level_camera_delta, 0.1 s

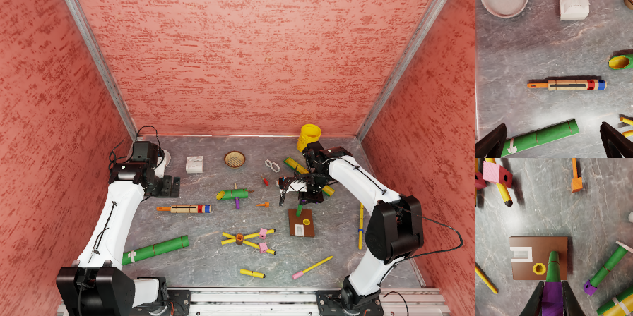R 242 760 422, -21 98 -4, 8 6 99, 16. L -244 678 413, 0 92 39, 100 0 0, 94. Camera 883, 1 77 63, 100 -1 0

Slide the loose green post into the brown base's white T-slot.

R481485515507500507484 L500500500500500500500
